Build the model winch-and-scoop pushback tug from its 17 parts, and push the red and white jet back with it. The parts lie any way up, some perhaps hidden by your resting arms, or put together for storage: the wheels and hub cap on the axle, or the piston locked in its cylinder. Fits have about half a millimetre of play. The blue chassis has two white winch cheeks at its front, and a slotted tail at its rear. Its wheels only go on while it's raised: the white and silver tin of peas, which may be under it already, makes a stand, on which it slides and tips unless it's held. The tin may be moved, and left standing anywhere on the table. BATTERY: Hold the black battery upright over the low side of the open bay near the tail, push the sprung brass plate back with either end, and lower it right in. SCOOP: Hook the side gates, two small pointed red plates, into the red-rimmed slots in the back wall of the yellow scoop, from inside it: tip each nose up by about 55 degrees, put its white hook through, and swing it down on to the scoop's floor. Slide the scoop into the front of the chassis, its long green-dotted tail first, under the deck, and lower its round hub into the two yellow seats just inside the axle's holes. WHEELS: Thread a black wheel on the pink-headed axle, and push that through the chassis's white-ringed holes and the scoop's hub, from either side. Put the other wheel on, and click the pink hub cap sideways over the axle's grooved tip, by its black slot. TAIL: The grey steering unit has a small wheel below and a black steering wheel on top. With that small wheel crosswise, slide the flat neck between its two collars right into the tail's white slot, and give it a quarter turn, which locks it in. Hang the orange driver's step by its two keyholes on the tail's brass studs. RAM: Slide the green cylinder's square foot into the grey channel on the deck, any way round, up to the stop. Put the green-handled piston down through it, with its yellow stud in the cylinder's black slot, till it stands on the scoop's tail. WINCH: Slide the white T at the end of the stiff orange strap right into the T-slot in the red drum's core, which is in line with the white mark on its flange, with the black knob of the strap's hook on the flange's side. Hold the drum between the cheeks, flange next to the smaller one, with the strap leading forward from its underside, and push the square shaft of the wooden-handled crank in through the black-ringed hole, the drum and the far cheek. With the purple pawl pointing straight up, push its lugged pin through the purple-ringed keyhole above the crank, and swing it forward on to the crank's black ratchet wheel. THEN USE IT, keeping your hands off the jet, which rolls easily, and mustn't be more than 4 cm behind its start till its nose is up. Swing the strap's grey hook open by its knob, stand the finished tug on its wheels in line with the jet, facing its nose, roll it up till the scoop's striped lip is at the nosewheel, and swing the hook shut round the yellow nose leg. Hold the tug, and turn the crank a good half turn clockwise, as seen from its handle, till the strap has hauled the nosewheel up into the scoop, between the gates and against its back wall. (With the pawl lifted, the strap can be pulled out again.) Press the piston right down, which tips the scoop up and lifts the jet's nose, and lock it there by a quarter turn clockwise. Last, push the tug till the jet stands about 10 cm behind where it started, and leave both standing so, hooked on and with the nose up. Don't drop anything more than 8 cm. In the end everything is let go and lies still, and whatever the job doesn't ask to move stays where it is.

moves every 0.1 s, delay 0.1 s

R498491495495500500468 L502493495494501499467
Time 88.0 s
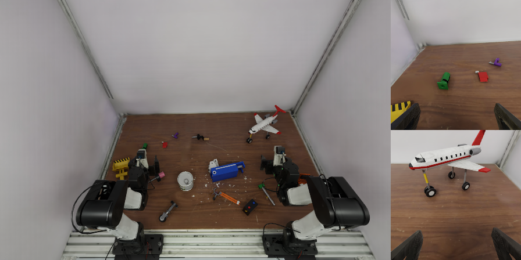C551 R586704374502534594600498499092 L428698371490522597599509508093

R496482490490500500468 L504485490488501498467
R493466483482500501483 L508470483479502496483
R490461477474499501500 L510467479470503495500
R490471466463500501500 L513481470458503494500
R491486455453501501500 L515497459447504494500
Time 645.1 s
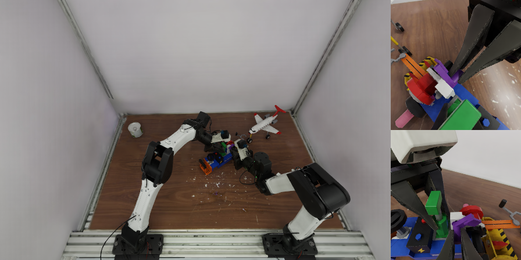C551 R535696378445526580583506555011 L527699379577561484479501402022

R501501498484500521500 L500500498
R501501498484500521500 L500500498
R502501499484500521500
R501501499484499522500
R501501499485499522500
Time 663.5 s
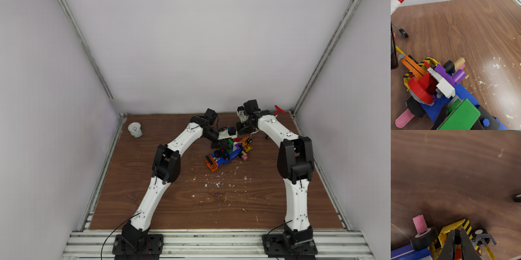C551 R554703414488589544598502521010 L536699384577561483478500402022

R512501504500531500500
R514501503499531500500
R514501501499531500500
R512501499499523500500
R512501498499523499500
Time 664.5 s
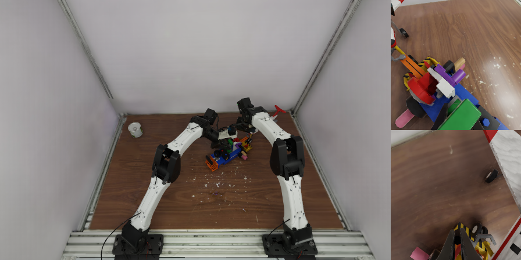C551 R560704417514590542593503464010 L536699384577562483479500402022

R504499497500507499500
R502499498500505499500
R502499499501504499500
R502499499501504499500
R501499499501503499500
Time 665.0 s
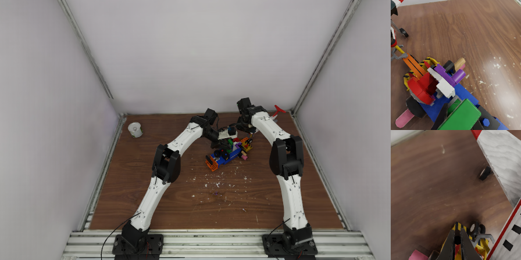C551 R561704417517590541591502458010 L536699384577562483479500402022

hold
hold
hold
hold
hold
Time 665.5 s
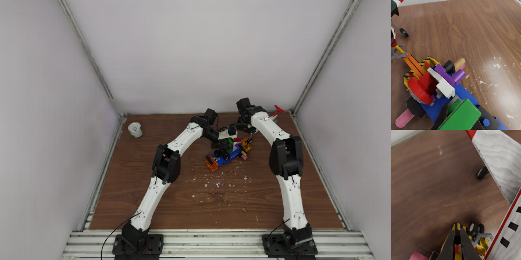C551 R561704417518589541590501456010 L536699384577562483479500402022

R500500501500498501490
R500501501
R499501501499497501514
R499501501499497501507
R499501501499498501505
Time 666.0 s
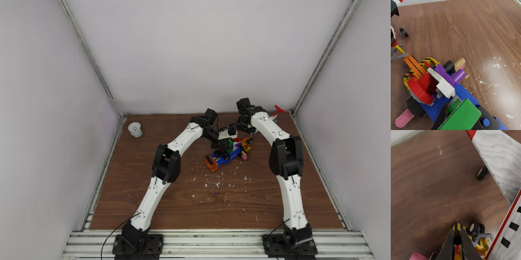C551 R561704417518589542590502456019 L536699384577562483479500402022

hold
R500502499498498501500
R500502499498498501500
hold
hold
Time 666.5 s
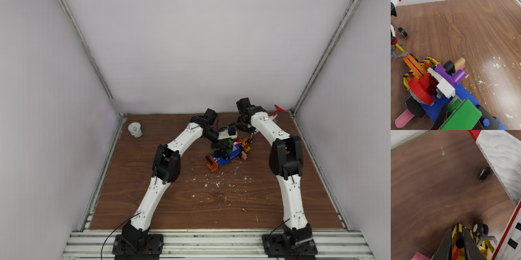C551 R560704417517589542590503457017 L536699384577562483478500402022

hold
R501500498
hold
hold
hold
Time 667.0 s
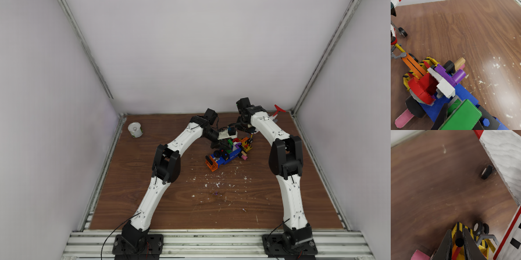C551 R560704417516590541591503459017 L536699384577562483478500402022

hold
hold
R501496501
R500492501
R500481501502498500500
R501473500503496499500
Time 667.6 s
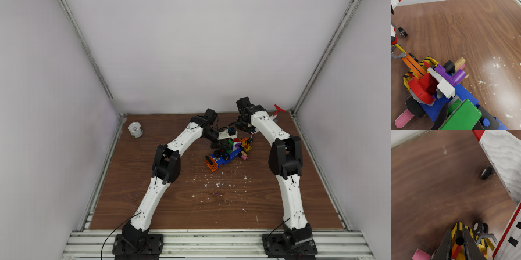C551 R560703417516590541591503459017 L536699384577562483478500402022

R503461497507490499500
R505447495512485499500
R507443485519479500510
R507442482525475500510
R506455476529471500506
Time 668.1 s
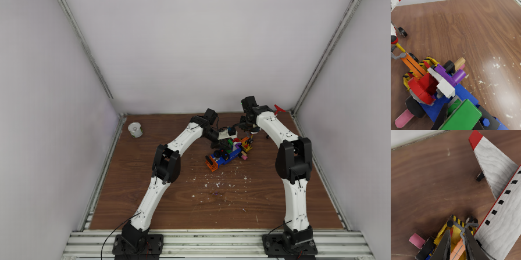C551 R563694409509587548597503476026 L536699384577562483478500402022

R503466478532468500500
R502475477533467501500
R500474479535466501500
R498469480536465501500
R496466478537464501500
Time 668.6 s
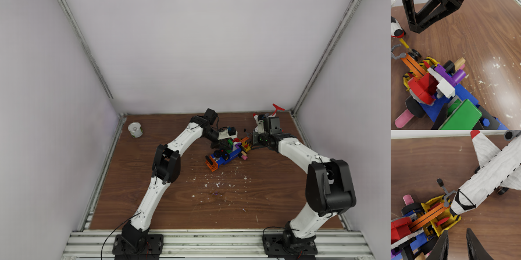C551 R570695393490575565599506508026 L536699384577562483478500402022

R490470478536466500500
R484478476533468500500
R473490479529473500500
R468499482525477500500
R466504484523481500500
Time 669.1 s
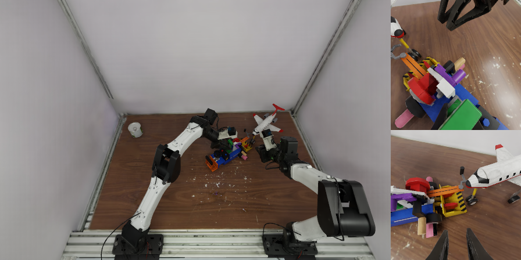C551 R568699380463555575590501543026 L536699384577562483478500402022

R465507485521484500500
R468507487519487501500
R474502490517489501500
R483489498516493501500
R489481502514495501500
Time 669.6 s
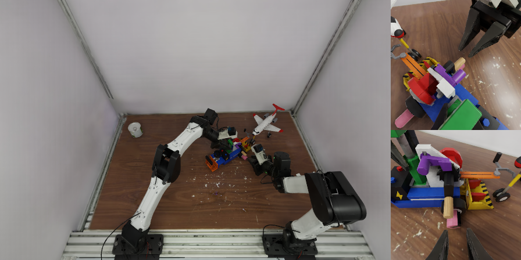C551 R560710374453548574584497555026 L536699384577562483478500402022

R492479502512496502500
R493485499508497502500
R494489497506497501500
R494492496504497501500
R495493496504498501500
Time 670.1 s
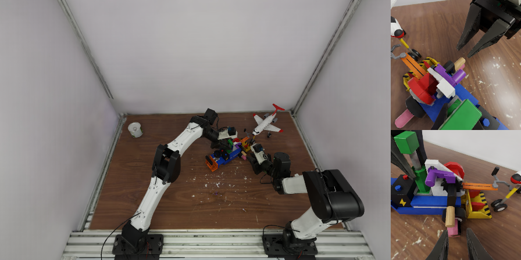C551 R558706375451541577582492556026 L536699384577562483478500402022

R496493497503498501500
R498494499
R499494501
R500496501
R500498501
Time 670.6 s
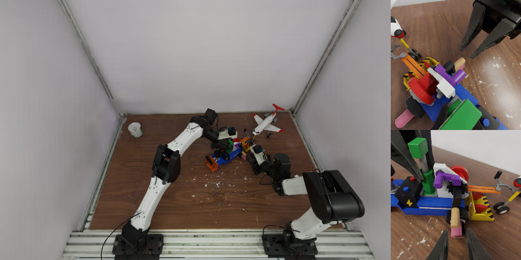C551 R557705374449539577581492558026 L536699384577562483478500402022

hold
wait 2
R510500496500496500500
R520500491500491500500 L500499500
R527500488500488500500
R523503486499487500500 L500498500500499499490
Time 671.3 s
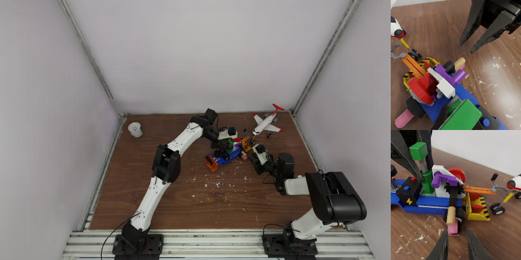C551 R561704374447537576580491560026 L536699384577562483478500402022

R512503485498485500500 L500498499
R503502489498488500500 L501497498500497500490
R499501492498491501500 L501497497500494501490
R497502495498494501500 L501497496499493502490
R498503497498497501500 L502497496499491503490
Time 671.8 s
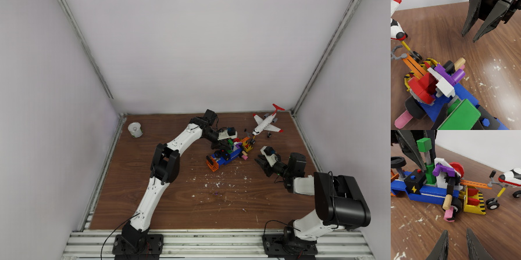C551 R567704371439537570573491568026 L536699383579559484480501402022

R501502499 L505498496500491503490
R502502500 L507498494501490503490
R502502500 L509497493501490503490
R501502500 L510497493501490503490
R500502500 L510497495501492503490
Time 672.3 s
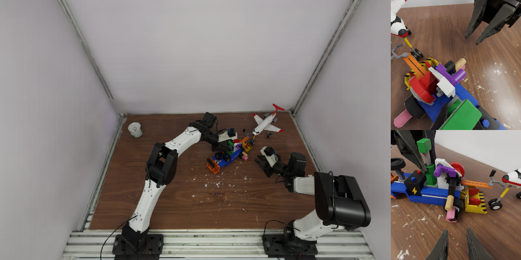C551 R566704370437537569571492570026 L537699381580559490488499401022

R500502500 L509497496501492503490
L507497498502494503490
L505497499502495503490
L503497500502496503490
L503497500502497503490
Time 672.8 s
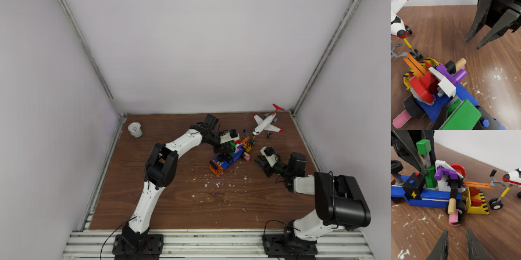C551 R566704370437537568571492570026 L539699380580559493493498400022

L503497500503497503490
L503497500503497503490
L502497500502497502490
L501497500502498502490
L500498501
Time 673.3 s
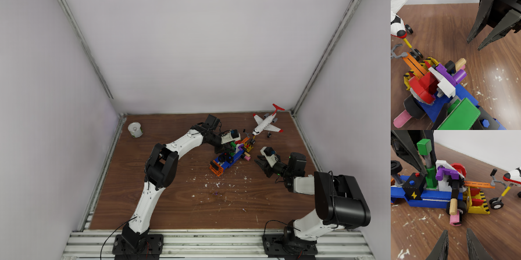C551 R566704370437538568571492570026 L539699380579561495495499400022

L499498501
L499498501
L499498501
L499498501
L499498501
L499498501
L499498501
L499498501
L501498501
L502498502
L503498503500499499490
L505498503
L507498502500498499490
L508497501
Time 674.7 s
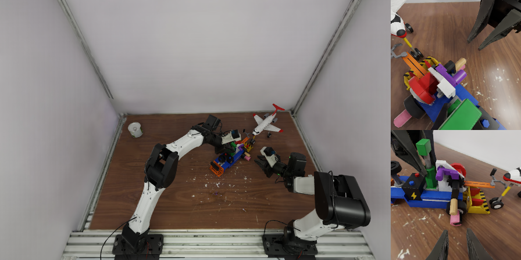C551 R566704370437538568571492570026 L540699380579562496496499400022

L509497499
L510498497
L511498495
L511498494
L511498494
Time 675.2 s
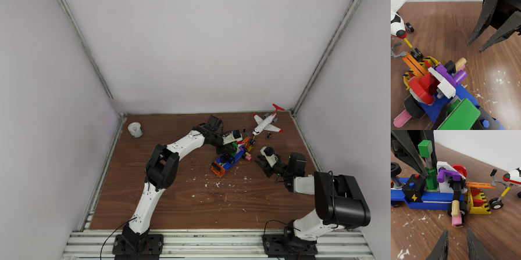C551 R566704370437537568571492570026 L541699379578562498498499400022

L510498494
L509499495
L508500497501500498490
L507501498
L506501499
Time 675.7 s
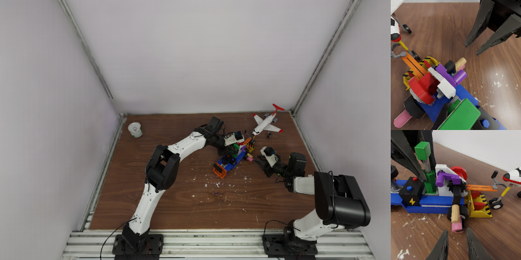C551 R566704370437538568571492570026 L543699377578562498498499400022

L506501499
L506501499
L506501499
L505502499
L504501499
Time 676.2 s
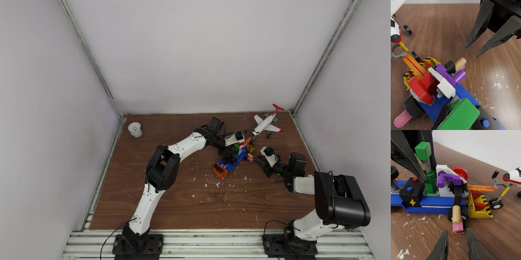C551 R566704370437538568571492570026 L543699377579562498498499400022

L502501500
hold
L500502501
L500502502
L500501502
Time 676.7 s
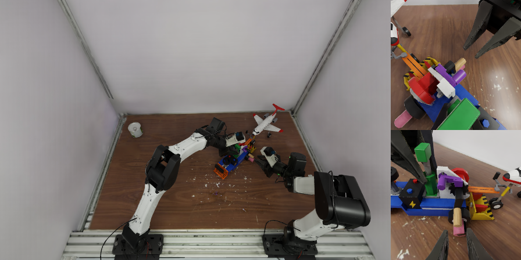C551 R566704370437538568571492570026 L544699377579561498498500400022

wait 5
R499502502 L500501500
R498504504 L501501500
R498504504
R498502505 L502501499
R496501506501499500500 L502502499
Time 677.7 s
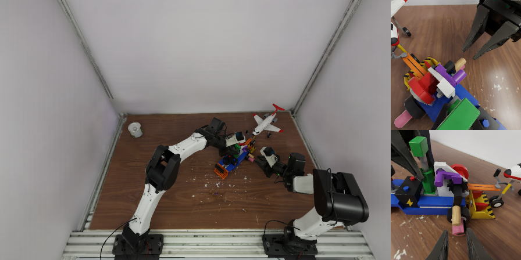C551 R567706371438538568572493569026 L544699377579561498498500400022

R496501505 L502502499
R497500503 L502503499
R498499501 L502504499
R498498501 L502504499
R498499501 L502504499
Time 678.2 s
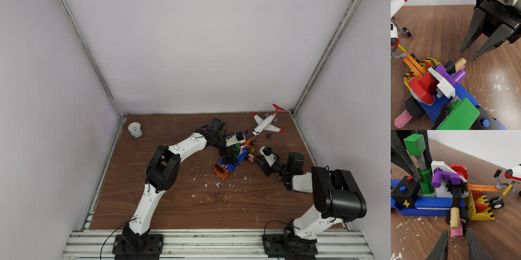C551 R566706372438538568571492570026 L544699377579561498498500400022

R498499501 L502504499
R498499500 L502504499
L501504499
L501503498
L501503498
L501503498
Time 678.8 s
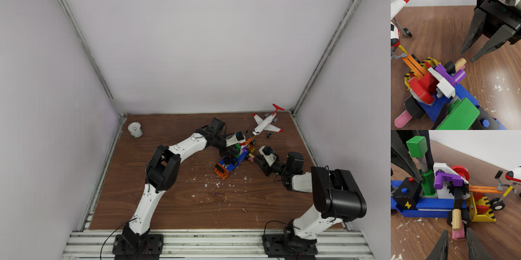C551 R566706372437538568571492570026 L544699377579561499498500400022

L500503498
L500503498
L500503498
L500503498
L500503498
L500503498
L500503498
R498500502 L499503499
R497500504 L499503499
R495501507 L499503499
R495502509 L499503499
R496503507 L499503499
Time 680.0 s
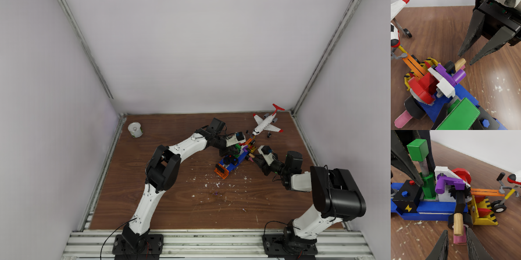C551 R564706373437538568571492570026 L545699377580561499498501400022

R497503507 L499503499
R497503507 L499502499
R497503507 L499502499
R497503506 L499502499
R498503506 L499502499
